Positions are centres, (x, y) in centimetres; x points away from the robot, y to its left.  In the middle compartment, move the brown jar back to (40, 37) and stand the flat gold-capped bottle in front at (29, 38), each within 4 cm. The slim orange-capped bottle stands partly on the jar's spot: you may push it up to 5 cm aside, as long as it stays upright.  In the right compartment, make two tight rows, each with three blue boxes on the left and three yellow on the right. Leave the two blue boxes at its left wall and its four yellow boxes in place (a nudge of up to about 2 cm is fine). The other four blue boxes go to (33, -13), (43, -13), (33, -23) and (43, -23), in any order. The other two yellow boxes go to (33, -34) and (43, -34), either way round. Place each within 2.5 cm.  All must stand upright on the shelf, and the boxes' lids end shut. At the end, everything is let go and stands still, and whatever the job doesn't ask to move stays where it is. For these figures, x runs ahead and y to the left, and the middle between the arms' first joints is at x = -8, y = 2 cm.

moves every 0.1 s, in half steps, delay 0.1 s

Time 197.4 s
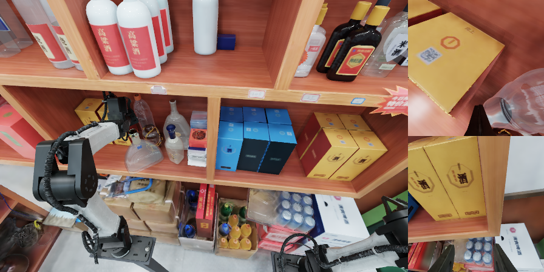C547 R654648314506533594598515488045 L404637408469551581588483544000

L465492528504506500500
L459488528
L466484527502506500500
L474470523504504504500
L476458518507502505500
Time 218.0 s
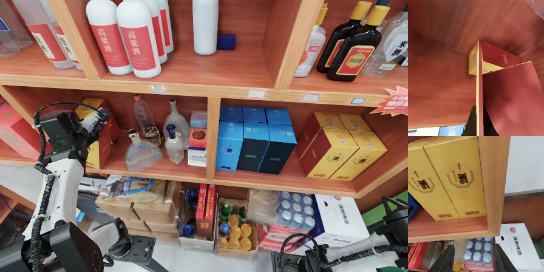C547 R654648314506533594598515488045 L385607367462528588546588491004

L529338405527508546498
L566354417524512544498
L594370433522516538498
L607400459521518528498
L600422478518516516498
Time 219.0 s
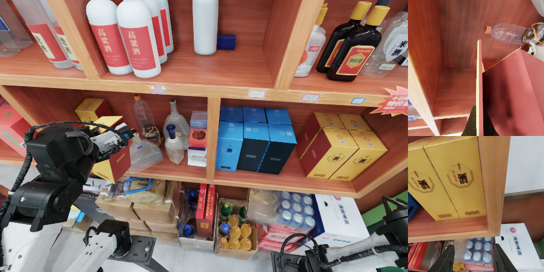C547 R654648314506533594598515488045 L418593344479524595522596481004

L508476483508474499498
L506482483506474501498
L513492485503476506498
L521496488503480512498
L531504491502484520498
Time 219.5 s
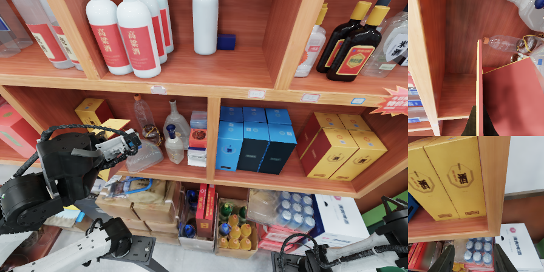C547 R654648314506533594598515488045 L426589336485521597523596483004

L551508491505492528498
L563508486511500535498
L561506482518504536498
L551502483524504536498
L535498487528502535498
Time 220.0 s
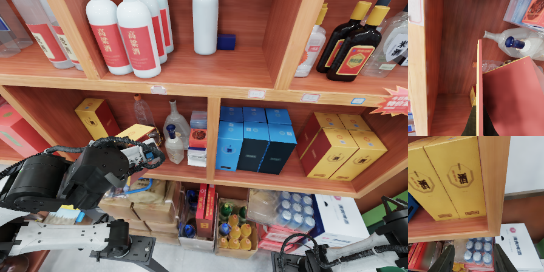C547 R654648314506533594598515488045 L446592332508527596522593472004

L531494489532504535498
L543496486534508535498
L561504482533512533498
L593518469531518527498
L617528458528522521498
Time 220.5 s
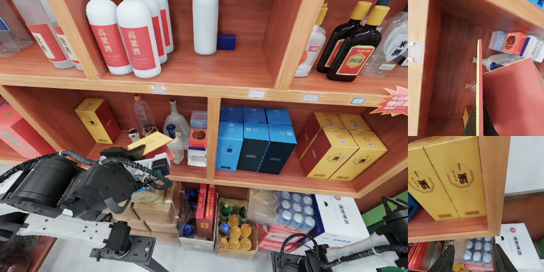C547 R654648314506533594598515488045 L457593326529526592519593468004

L641532446521526514498
L663538438515530509498
L679538442510530503498
L684536452506532497498
L692524471505534491498
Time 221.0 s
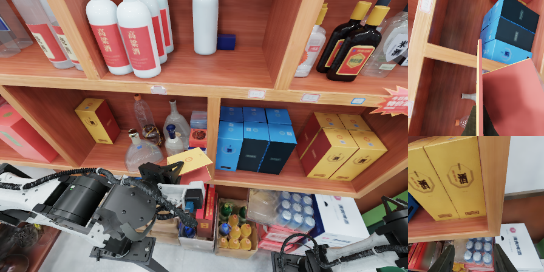C547 R654648314506533594598515488045 L485596314556524580513592463004

L698508491504534483498
L700494513506532477498
L705484518505534473498
L699468519505534469498
L693442517504532463498
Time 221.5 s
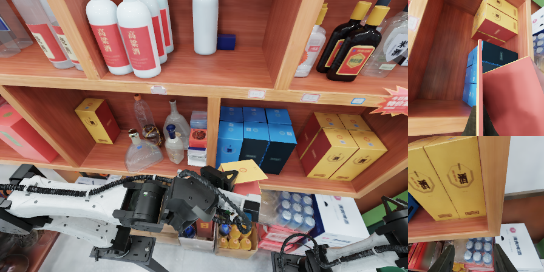C547 R654648314506533594598515488045 L521604313572526564503591459004

L684420512504528455498
L677406507505526451498
L671406499505524453498
L665412498504522455498
L657422503504518459498
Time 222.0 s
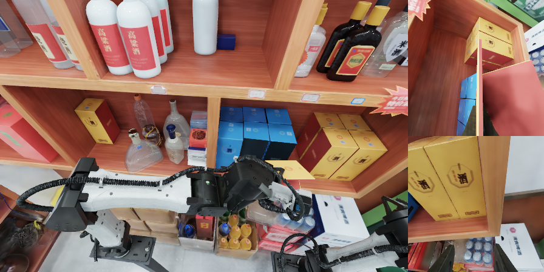C547 R654648314506533594598515488045 L556606316583526550498590457004

L653428507504514463498
L646432512505512465498
L638434515505510467498
L614440515503510470498
L596444515503508472498
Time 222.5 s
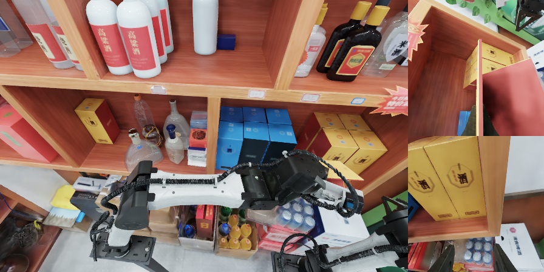C547 R654648314506533594598515488045 L583605317588522543499590457004

L561448510503506474498
L535448505504504476498
L518444500504504476498
L514438501503502474498
L516430500503502470498
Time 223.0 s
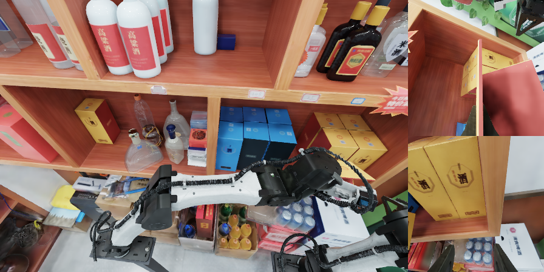C547 R654648314506533594598515488045 L589608318588525541495590457004

L518422502503502466498
L518420502502502464498
L518418502502502464498
L518420502502502464498
L518420502504500463498
L522422520504502459498
L526422538504502455498
L529424551503502451498
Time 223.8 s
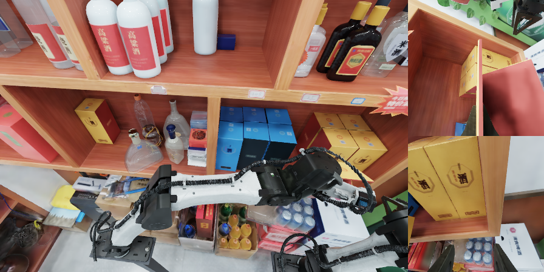C547 R654648314506533594598515488045 L589608318588526540493590456004

L532422561503500447498
L532422557505500447498
L529420549507502449498
L526412544507502449498
L526408540509504449498
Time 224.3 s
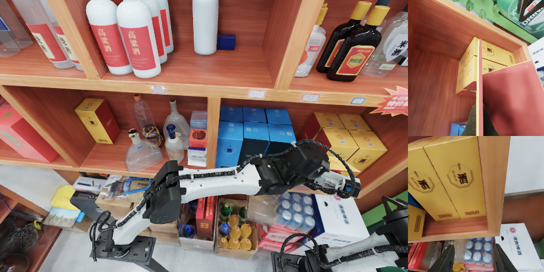C547 R654648314506533594598515488045 L590615329587527541494589455004

L526398524509504447498
L527392507509506449498
L526414495510506455498
L523438494506506463498
L523462492507504469498
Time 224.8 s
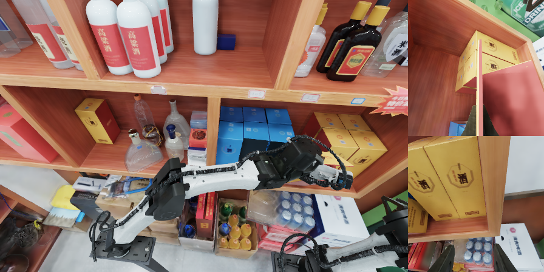C547 R654648314506533594598515488045 L590617334587527542495589454004

L522488494506504475498
L521502510506504479498
L521516528505502485498
L522530540501504492498
L523546552502502496498
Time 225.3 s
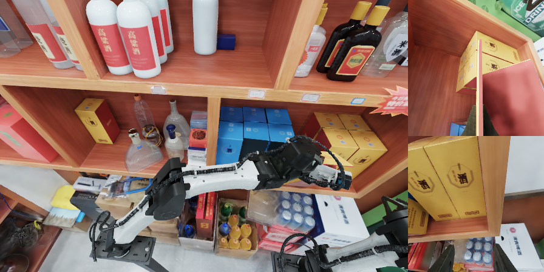C547 R654648314506533594598515488045 L590617335587525542495589455004

L524560558502502502498
L524574556501504508498
L523586552499504510498
L523598548497506512498
L519596530495506513498
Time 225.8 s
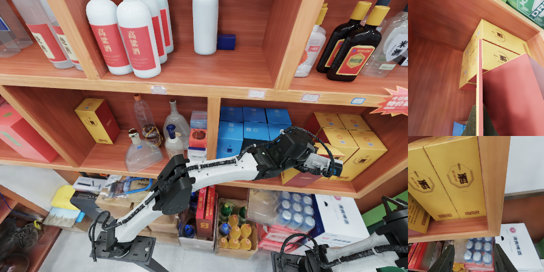C547 R654648314506533594598515488045 L591619346587524544496590458004

L518604524495508515498
L520608520494508517498
L520614524494508519498
L518614518492506517498
L515616513490506519498
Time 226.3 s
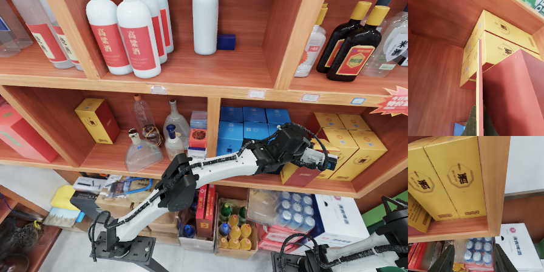C547 R654648314506533594598515488045 L592621353586524544496591459004

L517616508490508519498
L517620510490508519498
L515624513490506519498
L515626509488506521498
L515628509488506521498
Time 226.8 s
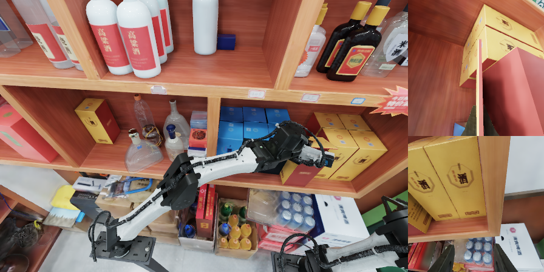C547 R654648314506533594598515488045 L592622356586524544496592460004

L515628507488508521498
L514626501488508521498
L514624497488508521498
L514624497488506521497
L514624495486506521497
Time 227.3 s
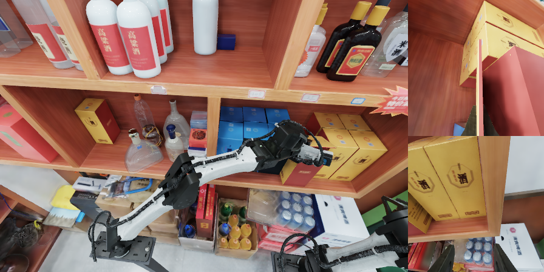C547 R654648314506533594598515488045 L593622357586524544495592460004

L514624495486506521497
L512624495486506521497
L512624495486506521497
L512624495486506521497
L512624495486506521497
L512624495486506521497
L512624495486506521497
L512622495486506521497
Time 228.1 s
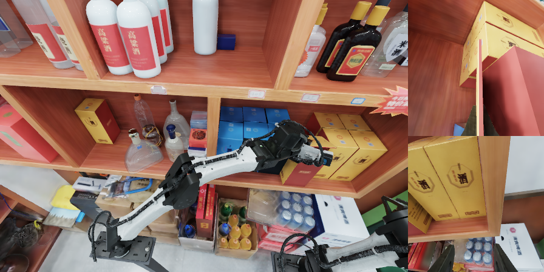C547 R654648314506533594598515488045 L593622357586524544495592461004

L510620495486506519497
L510618495484504520497
L508618495484504520497
L508618495484504520497
L504594500490500517497
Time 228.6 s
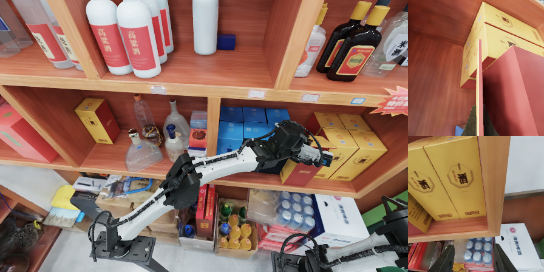C547 R654648314506533594598515488045 L593623357587523544494593463004

L500568502496498517497
L500568502493498515515
L500570502493498515515
L500572502494498517512
L498588502490498521500
L496594500488498523500
L496598500486498523500
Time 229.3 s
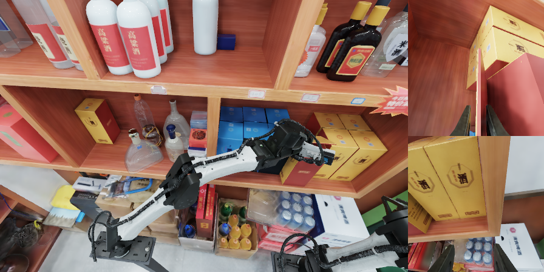C547 R654648314506533594598515488045 L594619357588518544498594466019

L479596492486498523500
L460592484486498523500
L437586472486498525500
L424550465488498519500
R465472513502494480493 L407534455477494514500
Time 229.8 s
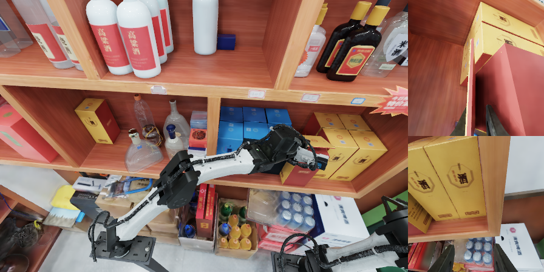C547 R654648314506533594598515488045 L588624355587522544494593464019

R430446527504490459493 L398530448469490507500
R397418540504486439487 L380538441450484503491
R392400551505484425490 L367544439436478498491
R398398550504486421487 L349550438429472497492
R404408548503492423491 L335554440429468495500
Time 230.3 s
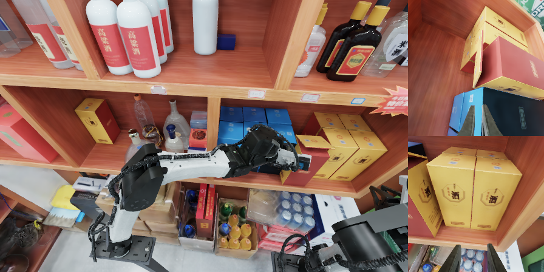C547 R632632322506527596598480499026 L565617346586524545504584446005

R410414545501496428487 L321562457440466500496
R414416545501500428491 L315566474450464503500
R424418542501506430490 L310574492461464508500
R431424539502510434494 L308582507467462513500
R454434547500516442491 L303588519471460517500
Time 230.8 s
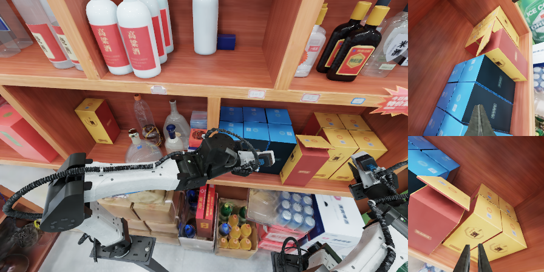C547 R605614331502520598576436511005 L532611340582522553524570433000

R471436555501520446495 L303594517472460519500
R504448580502524462500 L303606515470462523500
R526458602505524473500 L305616515466460527500
R543466614508524481500 L307626519465458530500
R543458614515522485500 L311634518461458530500
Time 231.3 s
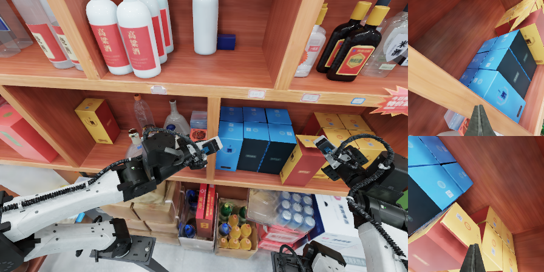C547 R595615348501529596564426522000 L495604345569514571547566441000

R533434575523518484500 L313640522459456530500
R530416539529518483500 L321642523457456528500
R527438511525518490500 L333644520452460527500
R522472502518516498500 L345646519450462523500
R518510494511514505500 L359640516452468519500
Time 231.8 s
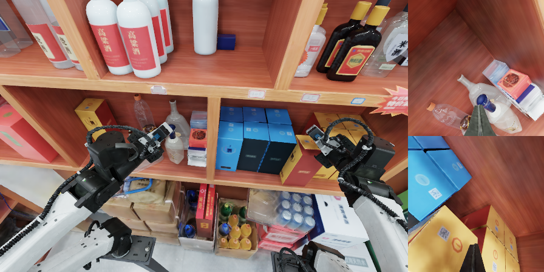C547 R598616356505529595562424520000 L455603355538513591566565463000

R515540487503514512500 L371630513453472511500
R515558485494516517500 L375618512456474506500
R515560487486518521500 L377608514460474500500
R515556492492516517500 L383596513463476496500
R515570492491516513500 L391586519467478493500
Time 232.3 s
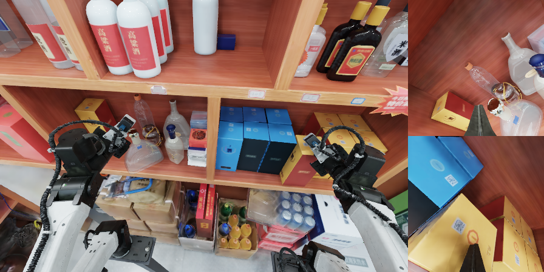C547 R597625353505535594569432522000 L422604359507515599572568484000

R516590494491514509500 L439582516469490491500
R516610494487512509500 L483572508473502489500
R515606492483512510500 L512570499477508488500
R513606491475512512500 L512570497475506488500
R512580479468516525500 L510572497475504486500
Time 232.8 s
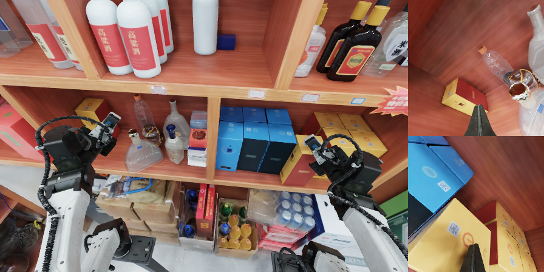C547 R597624354506522597568427512000 L413605362502517598572568487000

R511550471467518535500 L508576497473502487500
R508536439469524555514 L506574495473502487500
R504522413472528567510 L506576495473502487500
R502548397479532576522 L506576495473502487500
R494572402484530582514 L506576495473500487500
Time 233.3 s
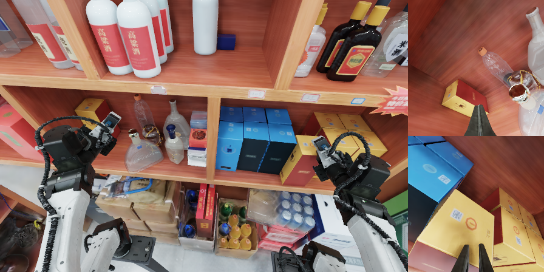C547 R598625343509533594585448510017 L414605362503517599572568486000

R494606442488530580519 L504578496473500487500
R496634476489528577512 L504578496473500487500
R498628500493526569515 L504578498473500487500
R505604512502528560510 L504580498473500487500
R510538519513522535505 L504580498471500487500
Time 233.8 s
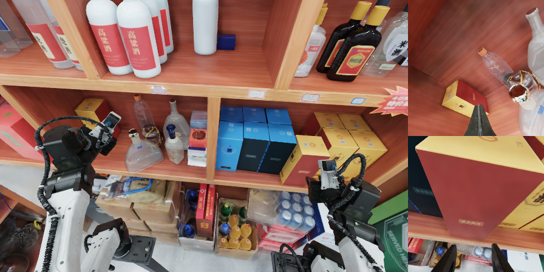C547 R596653333507550586600493496044 L414605362503516599571569486000

R514492523520516516500 L504580496470500485500
R516462525522510502500 L504580496470500485500
R514462523520506496500 L504580496471500487500
R514470517516506494500 L504580496471500487500
R512474515514504495500 L504580496471500487500
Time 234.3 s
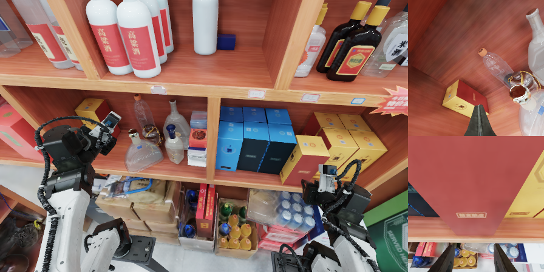C547 R596655334507548587600502491045 L414605362503516599571569487000

R512476515514504495500 L504580496470500485500
R512476515514504495500 L504580496470500485500
R512476515512504495500 L505578493473500487500
R511478513512504495500 L505578493473500487500
R511480513512504495500 L505578493473500487500
